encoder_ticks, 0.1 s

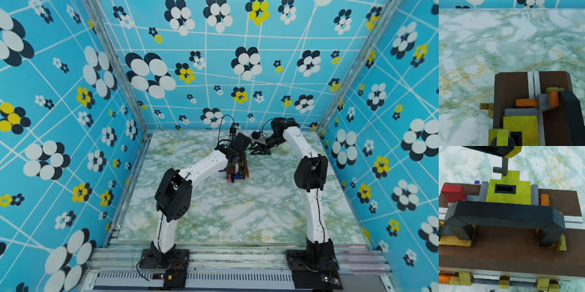R joints 9 144 139 -81 -53 -86, 473 -90 139, -6 81 -59, 100 8 2, 28. L joints -42 114 98 -35 -31 -29, 450 25 178, 74 2 -67, -1 -100 -4, 7. Camera -118 69 883, 64 1 -77, 1 -100 -1
2156,3687,3633,1126,1446,1073,28,1571,3348,3168,1649,1696,1717,7

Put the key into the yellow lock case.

2149,3679,3613,1124,1400,1063,29,1562,3334,3162,1695,1684,1707,0
